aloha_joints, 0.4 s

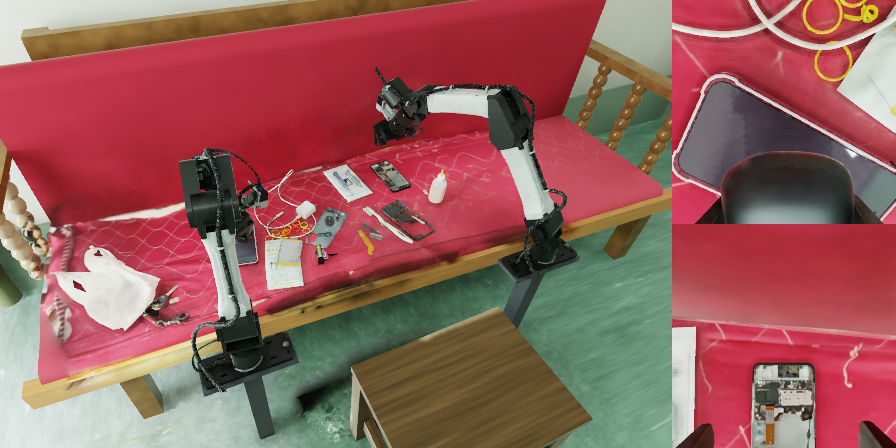R joints 24 127 110 -41 12 17, 521 -198 123, 56 4 -83, 7 -100 1, 77. L joints -7 109 75 -51 10 63, 359 326 52, 7 -18 -98, -94 -33 -1, 60. Camera -549 413 925, 67 -27 -69, -38 -93 0
[-0.126, 1.899, 1.316, -0.892, 0.171, 1.097, 0.63, 0.427, 2.212, 1.919, -0.712, 0.202, 0.295, 0.81]

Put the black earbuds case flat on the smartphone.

[-0.134, 1.934, 1.284, -0.850, 0.146, 1.093, 0.52, 0.427, 2.212, 1.919, -0.712, 0.202, 0.295, 0.82]
